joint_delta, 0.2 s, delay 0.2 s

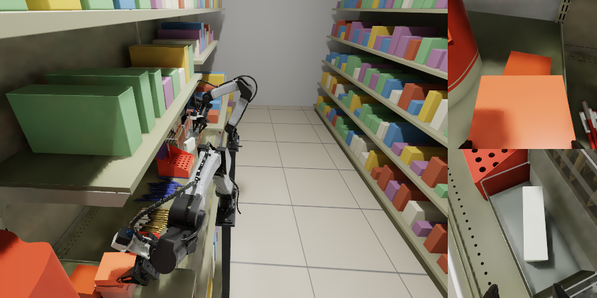R joints -7 67 43 -52 -42 -67, 227 -227 130, 27 64 -72, 91 -41 -2, 41. L joints 79 120 110 -47 59 50, 231 768 231, 89 12 -44, 16 -99 5, 69. Camera -51 1125 804, 7 -86 -51, -100 -8 0

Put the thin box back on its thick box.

R459471509429479443501 L433560586541489449495
